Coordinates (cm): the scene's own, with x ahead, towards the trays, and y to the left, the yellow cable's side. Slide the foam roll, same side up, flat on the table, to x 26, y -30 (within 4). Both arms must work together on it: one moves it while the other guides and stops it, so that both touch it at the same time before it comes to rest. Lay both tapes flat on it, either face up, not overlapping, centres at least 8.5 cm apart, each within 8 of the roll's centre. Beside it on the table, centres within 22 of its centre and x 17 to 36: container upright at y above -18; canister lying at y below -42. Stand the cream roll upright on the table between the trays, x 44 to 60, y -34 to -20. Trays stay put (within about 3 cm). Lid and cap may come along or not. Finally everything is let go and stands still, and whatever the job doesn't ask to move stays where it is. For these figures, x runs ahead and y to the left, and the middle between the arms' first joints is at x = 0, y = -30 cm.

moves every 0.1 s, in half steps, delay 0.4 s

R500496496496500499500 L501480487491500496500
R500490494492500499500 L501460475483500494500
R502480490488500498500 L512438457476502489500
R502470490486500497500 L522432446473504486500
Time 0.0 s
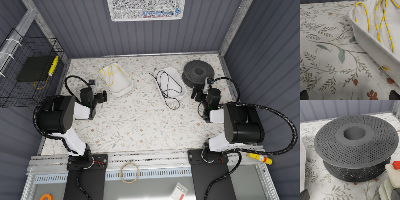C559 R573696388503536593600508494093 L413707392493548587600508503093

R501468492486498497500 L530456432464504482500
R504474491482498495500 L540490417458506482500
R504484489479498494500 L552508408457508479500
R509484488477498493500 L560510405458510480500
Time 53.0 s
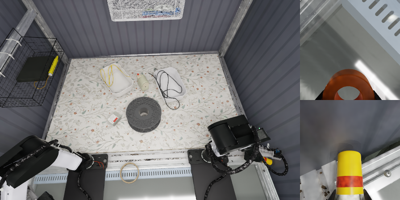C559 R638715290569565468458499409028 L376716244473593524569501572050

R454456519 L511450493
R438444521 L515428484
R437452513499504508490 L517426483
R444464502496508511490 L518434492
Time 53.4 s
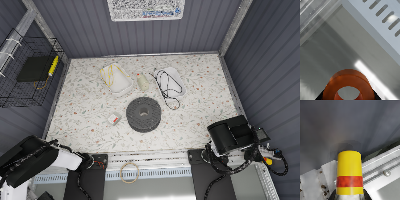C559 R638714291569565468459499409028 L376716244474593524569501573050

R456488487495510513490 L515458506
R468502483493508512490 L512474509
R482498485495508507490 L508482507
R493492491497506503490 L506484502
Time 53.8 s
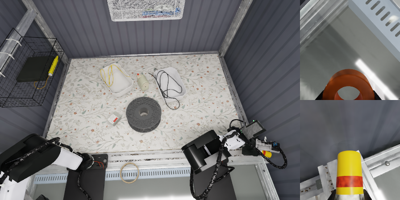C559 R633705297574562474464505407028 L377709241473593523568501574050

R498488495 L503484499
R501486498 L501484498
R503486499 L501484498
R504484501 L501484498
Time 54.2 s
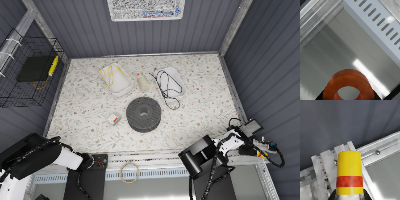C559 R628705296570566471461501408028 L379706242474593525568499573050

R504484501 L501484496
R504484501 L501484496
R504486500 L501486496
R504486500 L501488498
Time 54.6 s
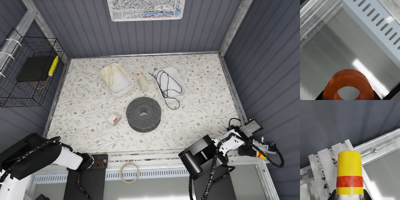C559 R627705295569566470460500408028 L379706242474593526568499573050

R504486500 L501488498
R504486500 L501490498
R504486500 L501492498
R504486500 L501494498
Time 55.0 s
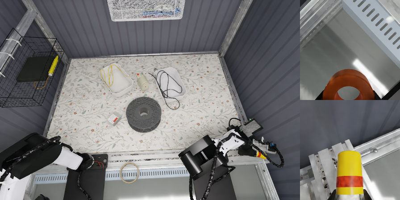C559 R627705295569566470460500408028 L379705242474593526568499573050

R502492501 L499494497
L499494497
L499494497
L499494497
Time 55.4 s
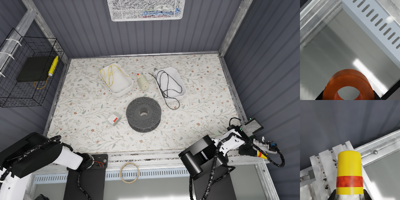C559 R628704295569566470460500408028 L379704242474593525568499573050

L499494497
L501494498
L500496500
hold
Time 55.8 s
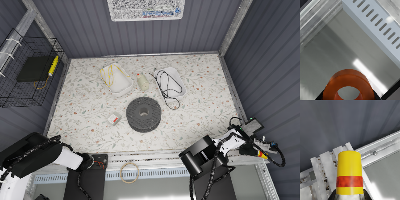C559 R628703295569565470460500409028 L379704242474593525568499573050

hold
hold
R491496518500490500490 L496500526502500501490
R483494539500482500490 L493500553504498501490
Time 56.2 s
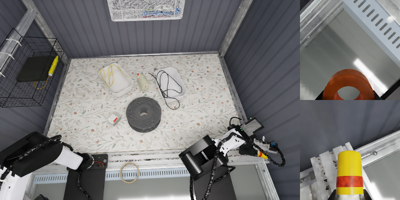C559 R628703295569565469459500409028 L379704242474593525569500573050

R476492553500474500490 L490504582507500503490
R473490554500474500490 L487508596511502504490
R470490551500476500490 L484510599513500505490
R478494530500486500490 L484508571511498504490
R477498528500486500490 L481508572513500505490
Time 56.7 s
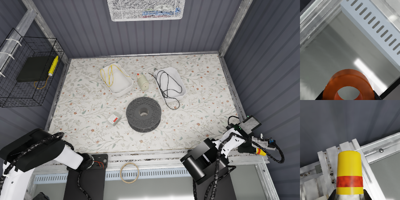C559 R626703300571566475467499406028 L379703245474593524569501572050

R477496532500482500490 L482508576516504504490
R472492545500476500490 L481510595518510505490
R482492532500482500490 L483506573516506504490
R480494529498484499490 L484506575516506502490
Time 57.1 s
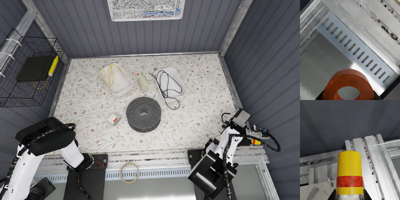C559 R622701309574566487482501402028 L378703258474593527572500570050

R475496531498482499490 L486508582519510501490
R468496544498474499490 L486510599522516500490
R477496528498482499490 L487508574519510501490
R476498523497484501490 L485506573520508499490
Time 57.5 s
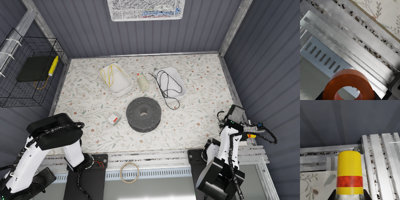C559 R618700317575566498496501400028 L376704269476592532576498564050

R472498528496482500490 L482506581520510499490
R464496538496474500490 L482508598520516497490
R474498524496482499490 L485506573518508498490
R473498520498484499490 L490506571519504496490
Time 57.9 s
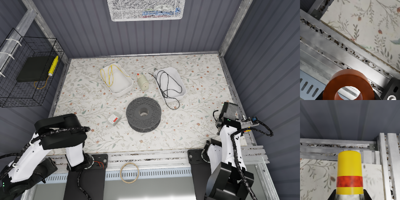C559 R614699324575565508509502400028 L375704282481590540583493556050

R468500522498482499490 L494506579520504493490
R459498529496474499490 L499506598521510491490
R471500519496482499490 L495504575518504492490
R471500515496484499490 L507506571519500490490
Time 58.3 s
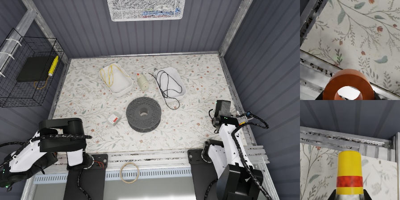C559 R608698330573566518523502403028 L374705294488588547588488546050

R466500515496482499490 L519506574518502487490
R455500523497474497490 L535506588519508484490
R470500512497482497490 L524502567517504489490
R469500509497484497490 L533500560515504489490
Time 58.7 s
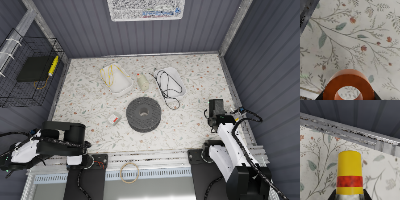C559 R602698335570566528536502407028 L375705305495586551591483538050

R464500510497480497490 L546500558513506488490
R453500516497474497490 L564500567512514485490
R469502508499482497490 L549500551511508487490
R470502506497484497490 L551500547509510486490
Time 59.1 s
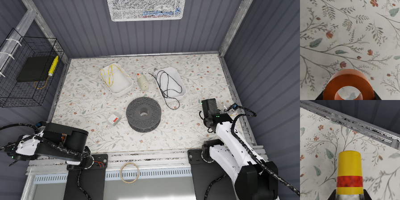C559 R595698340565566538549502413028 L380706315504583555591474532050

R464502505497480497490 L559500546509512486490
R452502509497474497490 L576500554508520484490
R468502505497482497490 L555500540509512486490
R466502504497484497490 L555500540508512486490
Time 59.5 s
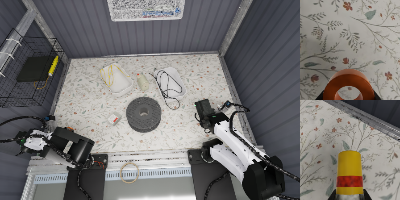C559 R587697343559566546560502420028 L388705323513582556592469523050

R459504506497480497490 L560498544505512487490
R445504509499474497490 L578496553505520487490
R464502505499482497490 L555498542505510487490
R459502506501482498490 L552498539502506490490
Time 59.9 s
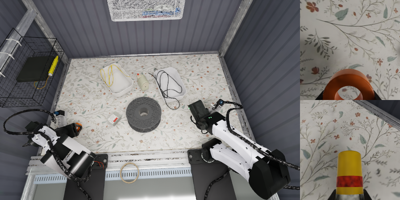C559 R579697345552566554570502429028 L399705329524580554593464513050

R448502508503480499490 L557494541500506494490
R432506510503474499490 L574490547499512497490
R453504510503482499490 L548494537
R450504507504484501490 L541492539499496504490
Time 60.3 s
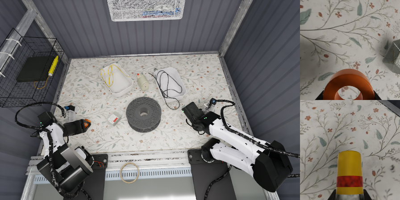C559 R571698346545567559580500439028 L410704334534579550591459502050

R439506503504482501490 L543484544500496511490
R418510501504476501490 L562474551503502516490
R444508502504486501490 L538472551505494515490
R447510499504490501490 L534468556510490519490
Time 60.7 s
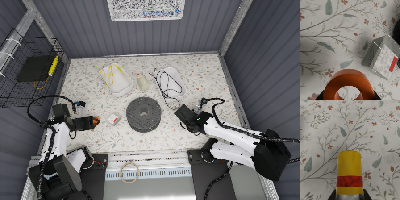C559 R561700347537567564587498451028 L422703338541580543590457494050

R442510495506490502490 L541468554509488523490
R423514490504486500490 L562462556509494527490
R447512493504492500490 L541466554512490519490
R465518495504496501490 L540470552514486520490
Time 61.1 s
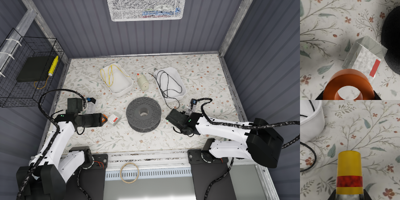C559 R550702347529568568593498462028 L432701340539584537592463489050

R474526496506498502490 L548472548514486520490
R468536494505496498490 L574466547511492521490
R476530495 L554472544511490515490
R491528501 L551478541509488516490
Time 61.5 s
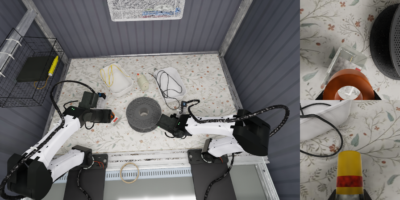C559 R538704345523567570596499470028 L442697343530589535595474485050

R500528504 L558484533506490517490
R507538503 L580482532505494521490
R515534499 L560486527506492513490
R523528496 L552496526506490513490
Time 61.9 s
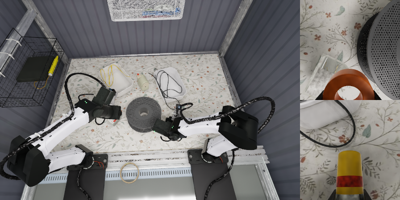C559 R532709344521567571596498473028 L452693346521591535597484483050

R523522496 L547506522505490515490
R526522495500500494490 L557510524505492515490
R528522494499500491490 L550508519507494511490
R528516494499500491490 L529516520509492505490
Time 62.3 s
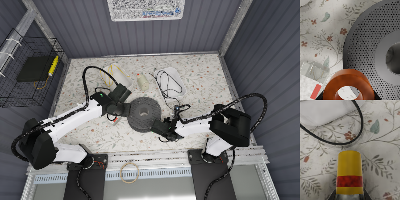C559 R530713345520567572596502472028 L463691348513594533598492482050

R528514494500500489490 L514520518509492504490
R528514494498500489490 L510526519510494502490
R531514492498500489490 L511528517508494501490
R531514492499500487490 L511530515509496499490
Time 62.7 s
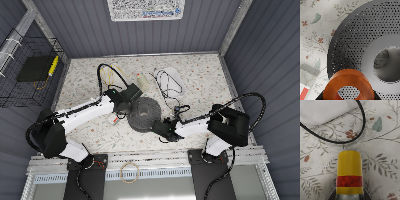C559 R529714345518566573596504472028 L470693349506595531598499482050

R531514492498500489490 L512530513509496499490
R531514492499500487527 L512530513509498499490
R531512492498500489527 L511530515509498499490
R531512492498500489523 L511526515509498499490
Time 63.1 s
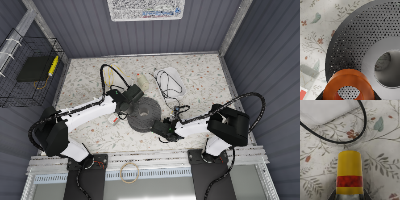C559 R529714345518566573596505472028 L470695350505595531599500484050

R531514492498500489500 L511520515509498499490
R531512492498500489500 L510514514509498499490
R531514492498500489500 L510514514508498501527
R531514492499500487500 L508514512508498501527
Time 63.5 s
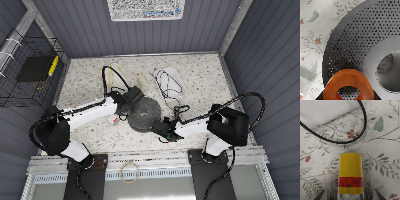C559 R529714345518566573596504472053 L471697350505595531599500484050

R531514492499500487500 L508514512508498501524
R533514491497500486500 L508514512508498501500
R531512491496500488500 L508514512508498501500
R531512491498500489500 L507514511508498501500
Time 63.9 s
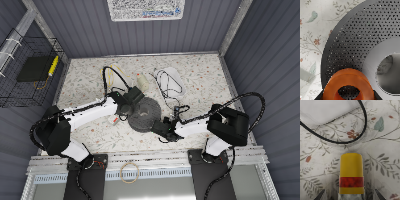C559 R529714346518566573596505472053 L471698350505595532599500484052

R531512491498500489500 L505512508506498500500
R531512491498500489500 L505508508504496500500
R531512491496500488500 L505508508
R531512491496500488500 L505508508
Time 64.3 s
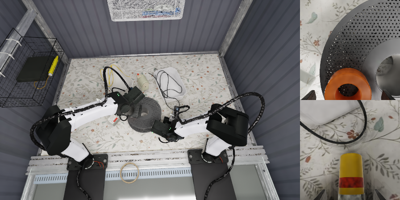C559 R529714346518566573596504472053 L471698350505594533599500484076

R526510493498500489500 L505508508
R524508494497500490500 L505506508
R524508494497500490500 L505506508
R524508494497500490500 L506506507
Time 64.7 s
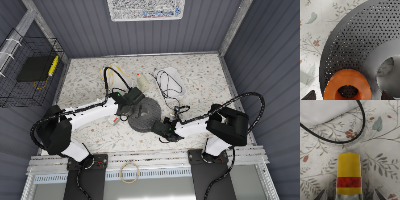C559 R530715345518566573596504472053 L471699350505594533599500485076

R524508494497500490500 L504504506
R524508494497500490500 L504504506
R521506495499500491500 L504504506
R514504497498500493500 L504504506
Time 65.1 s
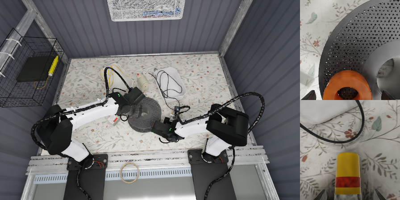C559 R530715345519566573596503472053 L471699351505594533599500485076

R507502498 L504504506
R504500500 L504504506
L503504503
hold
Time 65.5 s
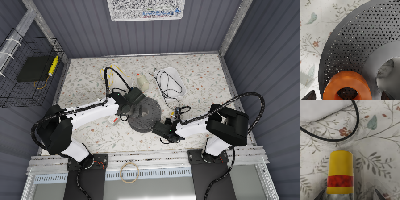C559 R532716345520566572596501472053 L471699351505594533599500485076

hold
hold
hold
hold
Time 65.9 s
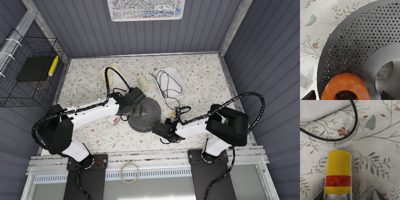C559 R532716344521566572596500472053 L472699351505594534599500486076

hold
hold
hold
R490478486 L500484494
